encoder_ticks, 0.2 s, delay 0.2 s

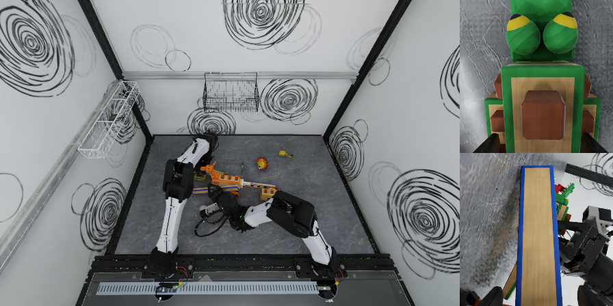R joints 62 126 60 47 28 -99, 321 140 64, 80 53 -27, 5 40 92, 62. L joints -17 139 122 -75 -15 -94, 457 212 36, 4 25 -97, 97 -23 -2, 65. Camera -126 65 886, 64 -1 -77, 0 -100 1
2749,3476,2735,2587,2367,922,62,1857,3631,3431,1199,1881,979,65

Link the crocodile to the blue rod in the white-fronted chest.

2746,3477,2737,2582,2354,917,63,1866,3615,3428,1200,1881,985,65
